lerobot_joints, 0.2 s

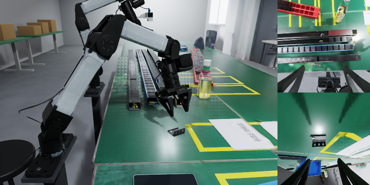R joints 31 127 108 -68 25 -89, 414 -144 84, 25 -34 -91, 87 50 5, 68. L joints 13 77 98 -85 6 12, 271 356 314, 46 1 -89, 0 -100 -1, 95. Camera 269 -826 407, -1 94 -34, 100 1 0
{"right_j1.pos": 30.6, "right_j2.pos": 127.2, "right_j3.pos": 107.6, "right_j4.pos": -67.9, "right_j5.pos": 24.5, "right_j6.pos": -89.2, "right_grip.pos": 72, "left_j1.pos": 13.1, "left_j2.pos": 76.6, "left_j3.pos": 97.9, "left_j4.pos": -84.5, "left_j5.pos": 5.6, "left_j6.pos": 12.1, "left_grip.pos": 100}

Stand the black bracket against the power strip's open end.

{"right_j1.pos": 30.7, "right_j2.pos": 128.6, "right_j3.pos": 107.5, "right_j4.pos": -69.9, "right_j5.pos": 26.3, "right_j6.pos": -89.7, "right_grip.pos": 74, "left_j1.pos": 13.1, "left_j2.pos": 76.6, "left_j3.pos": 97.9, "left_j4.pos": -84.5, "left_j5.pos": 5.6, "left_j6.pos": 12.1, "left_grip.pos": 100}
